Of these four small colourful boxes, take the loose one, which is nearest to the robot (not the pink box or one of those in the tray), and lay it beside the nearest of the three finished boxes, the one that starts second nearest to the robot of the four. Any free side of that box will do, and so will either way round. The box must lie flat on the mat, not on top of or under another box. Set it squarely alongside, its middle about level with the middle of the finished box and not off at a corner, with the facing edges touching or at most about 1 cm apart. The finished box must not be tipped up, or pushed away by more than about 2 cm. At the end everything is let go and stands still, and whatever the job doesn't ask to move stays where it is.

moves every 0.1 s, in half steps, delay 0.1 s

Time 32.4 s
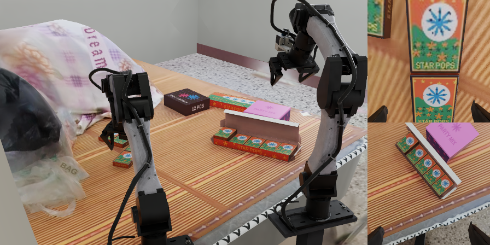C525 R574623595484589543594501534092 L449685605505599514595500468091

L498368500527500509500
L500366498527500509500
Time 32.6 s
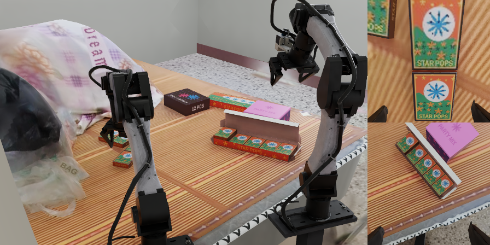C525 R574623595484589543594501534092 L449682604504599516595501468091

L501390494521500507500
L501438494512500503500
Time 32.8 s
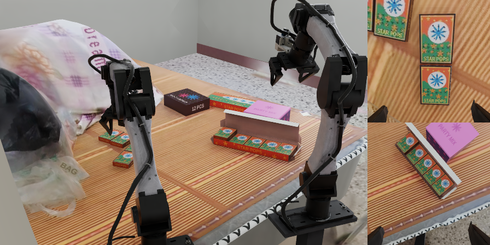C525 R574623595484589543594501534092 L449670605501597525595507468091

L500466496
L500472496
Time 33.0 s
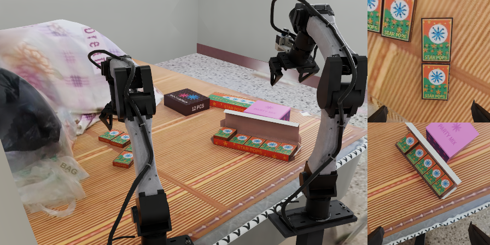C525 R574623595484589543594501534092 L449669604501597525595507468091

L500472496
L502472496
L502472498
L502472496
L500472496
L500472496
L502472496
L502472498
L502472496
L500472496
L500472496
L502472496
L502472496
L502472496
L500472496
L500472496
L500474496
L502474498
L502474498
L500474498
L500474496
L500474496
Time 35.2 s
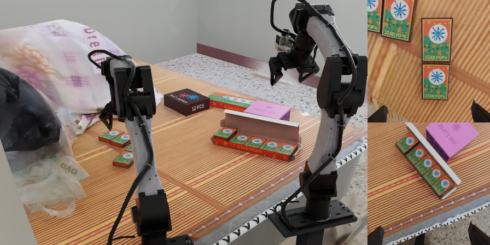C525 R574623595484589543594501534092 L449669604501597525595507468091

L502476498
L502482498
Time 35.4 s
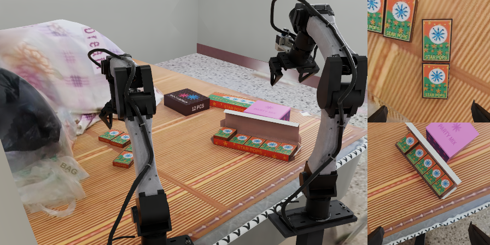C525 R574623595484589543594501534092 L449667604501596526595508468091

L500486498
L500486498
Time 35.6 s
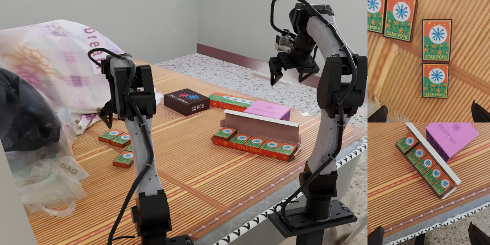C525 R574623595484589543594501534092 L449667604501596526595508468091

L500486498
L502486498
L502486498
L502486498
L500486498
L500486498
L500486498
L500486498
L500486498
L502486498
